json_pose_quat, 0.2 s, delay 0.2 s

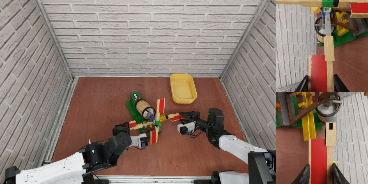R 318 -168 141, 61 70 -37, 46 6 88, 39. L 214 118 218, 86 -27 -43, -45 -2 -89, 40. Camera -131 70 901, 63 0 -77, 0 -100 0
{"right": {"position": [0.318, -0.168, 0.141], "rotation": [0.111, 0.408, 0.718, 0.552], "gripper": 0.039}, "left": {"position": [0.214, 0.118, 0.218], "rotation": [0.282, -0.551, 0.640, -0.455], "gripper": 0.040}}

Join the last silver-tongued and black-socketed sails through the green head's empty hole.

{"right": {"gripper": 0.035}, "left": {"position": [0.221, 0.115, 0.219], "rotation": [0.273, -0.552, 0.652, -0.442], "gripper": 0.035}}
